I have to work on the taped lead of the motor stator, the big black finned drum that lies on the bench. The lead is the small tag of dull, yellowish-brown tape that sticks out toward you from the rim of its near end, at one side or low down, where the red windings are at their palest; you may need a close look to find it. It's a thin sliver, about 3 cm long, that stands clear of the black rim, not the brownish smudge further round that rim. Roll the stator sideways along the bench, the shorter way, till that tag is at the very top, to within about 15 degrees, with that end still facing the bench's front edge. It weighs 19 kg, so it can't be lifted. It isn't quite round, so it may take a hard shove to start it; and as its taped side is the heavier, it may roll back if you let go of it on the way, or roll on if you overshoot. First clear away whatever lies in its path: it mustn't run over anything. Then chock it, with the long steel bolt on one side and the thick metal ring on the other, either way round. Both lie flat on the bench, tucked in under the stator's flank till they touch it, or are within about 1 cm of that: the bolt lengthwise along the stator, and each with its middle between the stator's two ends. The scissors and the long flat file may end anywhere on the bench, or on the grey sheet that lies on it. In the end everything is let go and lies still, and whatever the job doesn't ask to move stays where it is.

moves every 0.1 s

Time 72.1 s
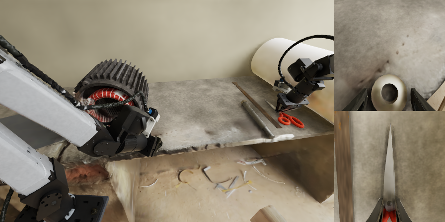C536 R630607391499593536600499507030 L488606348539567563585500448062

R502499509505498501521
R500500500500500500500
R500500500500500500500
R501500497
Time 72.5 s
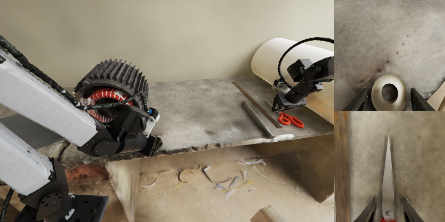C536 R630607393498592539600499507041 L488606348539567563585500448062

R500500496
R500500495
R500500494
R500500494
R499479491 L499483495
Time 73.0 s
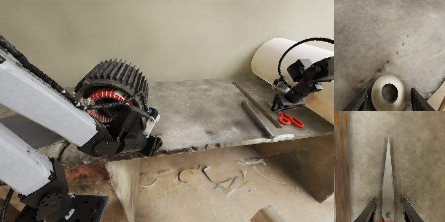C536 R630607394498592540600499506041 L487606348538568563585501448062

R499459489 L498466491499499500500
R492444488500497501500 L495448490498498500495
R485431490504495503500 L493440492497496499495
R479431498511492505496 L484450491493495502484
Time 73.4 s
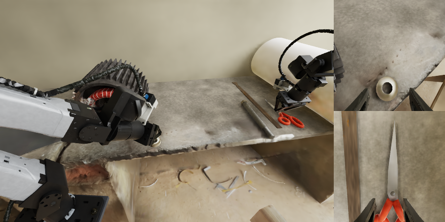C536 R628601388497594533600500508040 L488588347541564565586498448054

R476439502515489507500 L477464488489494505487
R474452502515487509500 L474472488488494506493
R472462501515486510495 L472470490488493504487
R470464503516485510495 L472467492489493502487
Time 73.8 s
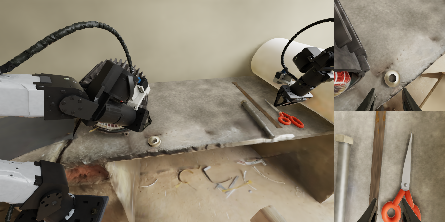C536 R622595386488592537598506517035 L482577345534571562589497454035

R468461506518484510500 L473463492490493500493
R475459510518487509500 L481474492492495499500
R474457511519487509500 L480474491492495498486
R473457510519487509500 L477473492491494497486
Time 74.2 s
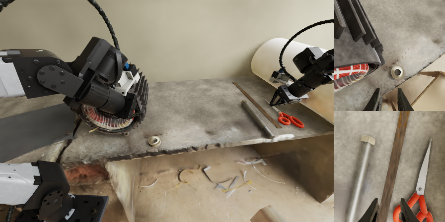C536 R615593385478588541595511528033 L475568345530575559592494461022

R469457507519485510500 L473462494492493495493
R475459508518488509500 L482468494495495495500
R475458508518488509492 L481470491495496494489
R473457508519487510492 L478473490493495494489
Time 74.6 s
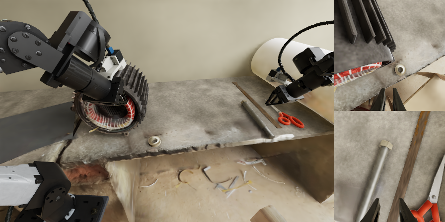C536 R609592384468584544592515537028 L468559345528577558595489469009

R468456506520485511500 L472465492493493493495
R474457507519487509500 L482469492496496493500
R474456507519487510500 L483471490496497493495
R473454507520487510500 L480473489495496492495
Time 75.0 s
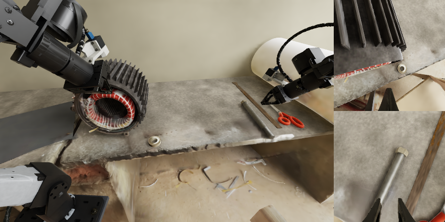C536 R602590384458579546586519547026 L460550345526578557596482480000

R469454505521485511500 L474465492496493491500
R474455505519487509500 L484472492498497492500
R472454505520486510492 L485475494497499491500
R470452504521485512492 L481477496497498489500
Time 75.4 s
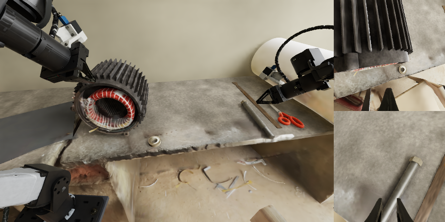C536 R596588383449572546580521556021 L450541345526577558596474492000

R469453503521485512500 L479475500498497489500
R467451502522484512500 L481477505500500488500
R465449502522483513500 L481482509501503487500
R467450502522484513500 L481485512502503487500
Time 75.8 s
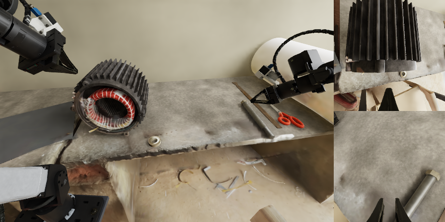C536 R587585382437563545571523567019 L438537349526576559594465504000

R467451501522484513492 L482490515504506487500
R468453500521484513492 L483493516506508488500
R468454500521483513500 L479493518508508488500
R476459501518487510500 L490490513509508491500
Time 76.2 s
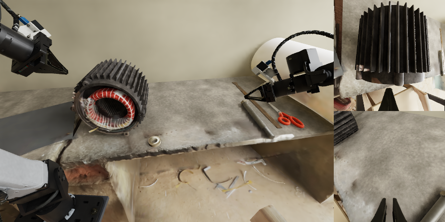C536 R579580381426552543560521577012 L427540356534574558589455506000

R476463500518487510500 L490493514510508491500
R474466498517486510500 L487497515511508490500
R470466497518484511500 L478503519510507488500
R477467497516487510500 L485502515509506491500
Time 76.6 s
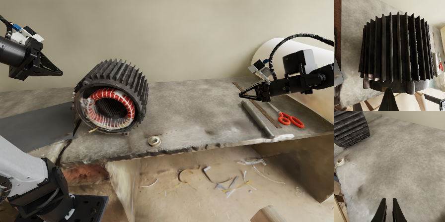C536 R572578381419544539551519584012 L419543360542569559584446503000

R477465497517487510495 L488506514510507490500
R476463497517486511495 L488509513511507490500
R471463496518485512500 L482517515510507487500
R477465497516487510500 L488513512508506489500
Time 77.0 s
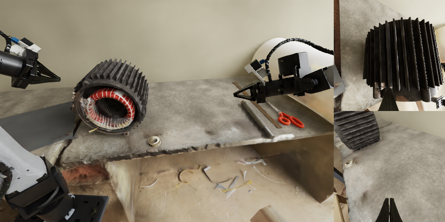C536 R566576379413536533541517590004 L413550364550563560579439499000

R478462498517487510496 L492514511509506489500
R477458499518487511500 L493515510511506489500
R472457498519485513500 L490524511510506486500
R477458499518488511500 L493518509508505488500
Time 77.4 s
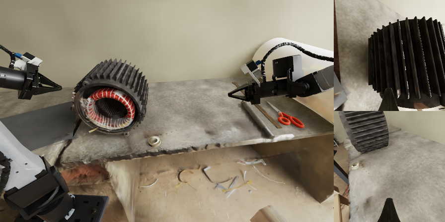C536 R560575378408529526531513594000 L408560367558556559572431494000

R486459500515491509500 L497518508509505488500
R493460502513495507500 L500518507510505487500
R496462503512496506500 L499527508509504484500
R496465503511497506500 L499520506507503487500
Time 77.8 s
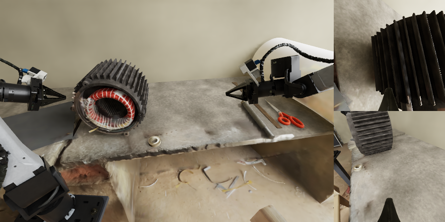C536 R558573378406526524527510596000 L406571369566548557564424489000

R496466503510497506500 L503519505508503488500
R497469503509498505500 L506518505509503488500
R499476501507498503500 L508527506508504485500
R500483499504499502500 L507521504506503486500
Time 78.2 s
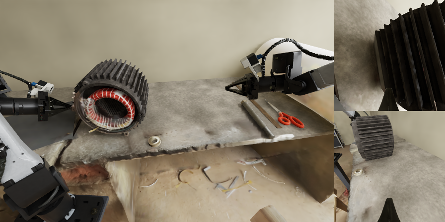C536 R557568379405521523524505597000 L407582370573540555556419484000

R501489499503500501500 L512519504505504487500
R501494500 L517514504506505488500
L519515504504505487500
R501502501 L518514504503505487500
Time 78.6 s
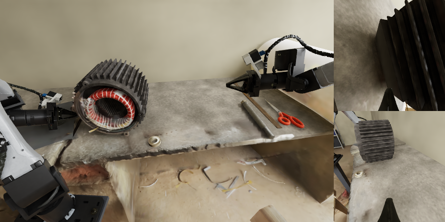C536 R556565378404519523524503597000 L411592370580533550549415479000

R501503501 L512503504503503490500
R501503501 L511497505503500492500
R501502501 L511493507503498494500
R501503501 L511493507502497494500
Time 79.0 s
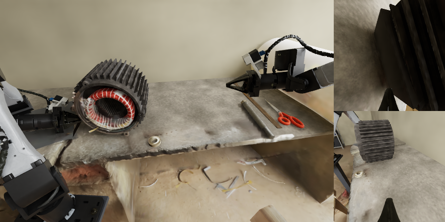C536 R556565378404519523524503597000 L414595370583530548545414476000

R501502501 L511494505501497494500
R501502501 L509492506501497494500
R501502501 L509490506501496495500
R501502500 L510488506501496495500
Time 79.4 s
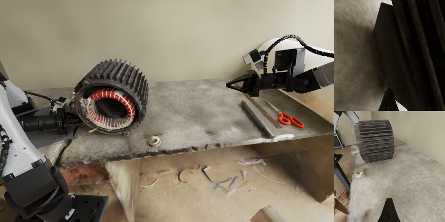C536 R557565378404519523524503597000 L416597371583530548545414477000

R501502500 L511487504501497495500
R500502500 L510487505502498495500
R500502500 L507487504502497495500
R500502499 L505487503501497496500
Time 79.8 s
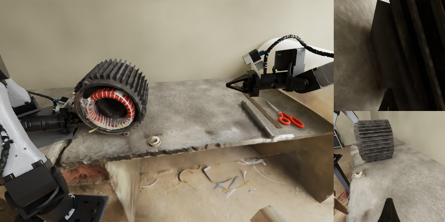C536 R557565379405519523524503597000 L419597371583529548544413477000

L504487503501498496500
L503487503501498496500
L503487502501498496500
L503487502501498496500
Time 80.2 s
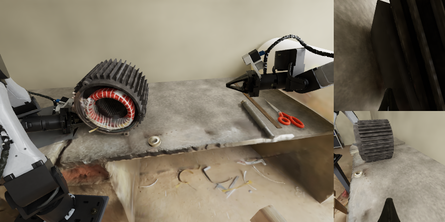C536 R557565379405519523524503597000 L419597371582529549544413477000

L502487502501498496500
L502489502501499496500
L501493501500499497500
L501496500
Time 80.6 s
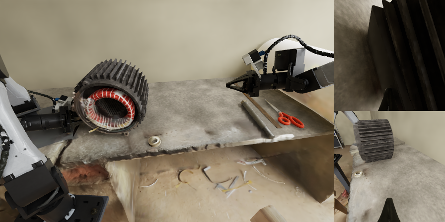C536 R557565378405519523524503597000 L419595372582527550543413476000

L501496500
L501496500
L501496500
L501496500
L501496500
L501496500
L501496500
L501497500
L501497500
L501497500
L501497500
L501497500
L501497500
L501497500
L501497500
L501498500
L501498500
R498500500 L510486504502500494500
R496500500 L519474508503500489500
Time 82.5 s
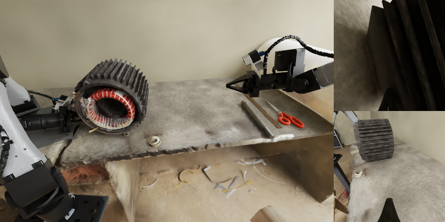C536 R557565378405520523524503597000 L419594372582527550543413476000

R497500500 L518474508503500489500
R497500500 L524466509503500486500
R497500500 L529457511504500483500
R497500500 L530458509503500484500
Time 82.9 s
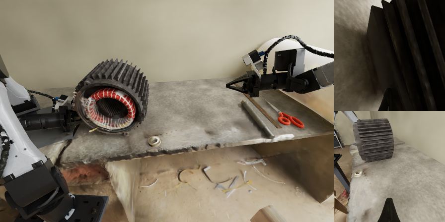C536 R557566379405520524525503597000 L419594372583527549543413476000

R497500499 L530460508503501486500
R497500500 L530460506501501488500
R497499500 L530463504500501490500
L530466503499501493500
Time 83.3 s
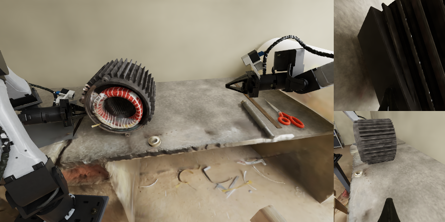C536 R556566378405520523524503597000 L425585372584524548539412475000

L527474500498502497500
L525480499498502501500
L521486500498503505500
L519494500498503509500
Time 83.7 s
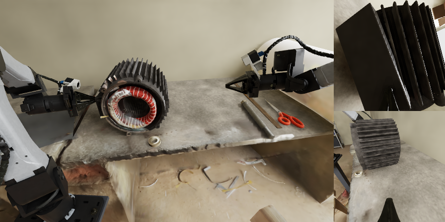C536 R556566378405520523524503597000 L436570370588517545530407477000

L517498503499503513500
L517501505499502515500
L517502508500501516500
L520504510498500518500
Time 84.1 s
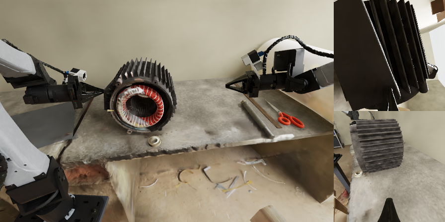C536 R556565378405520523524503597000 L445561367589519541530407477000

L523505511496499520500
L527506513494498522500
L530506514493497522500
L534507515491496521500
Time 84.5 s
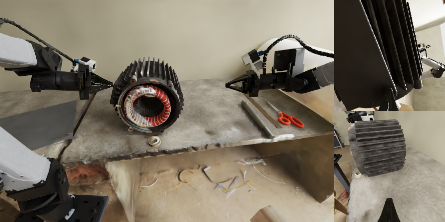C536 R556565378405519523524503597000 L457554366588530536540411477000

L535509515489494520500
L520517518491492518500
L519521520490490518500
L517520526493488521500
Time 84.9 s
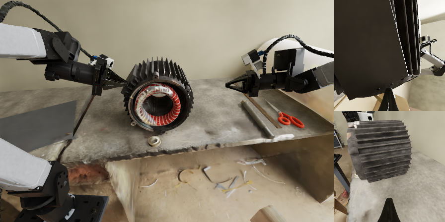C536 R556565378405519523524503597000 L471554361587542524546412490000

L509514533500488520500
L510506541505486520500
L514504545506485521500
L512505545508487519500
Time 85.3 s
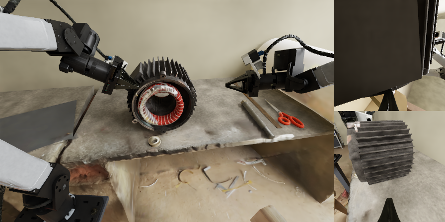C536 R556565378405519523524503597000 L480553356584553515553416499000

L516505547508486519500
R500500500 L500500500500500500500
L500500500500500500500
L487500501501497497500
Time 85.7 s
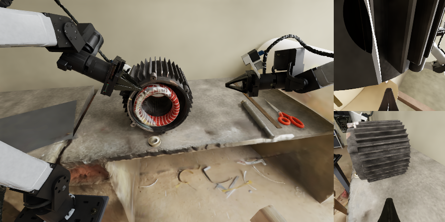C536 R556565378405519523524503597000 L482551348585552504551415509000

L495505514507497502500
L497510525511497505500
L498511529512497505500
L497513530513496506500
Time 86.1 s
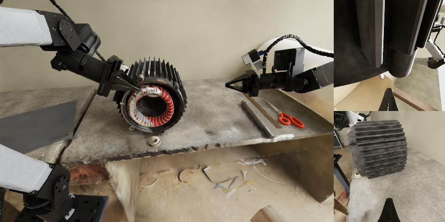C536 R556565378405519523524503597000 L482550345587549502549414512000

L496514532513496507500
L496514531513496507500
L497514528511496507500
L498512524509497506500
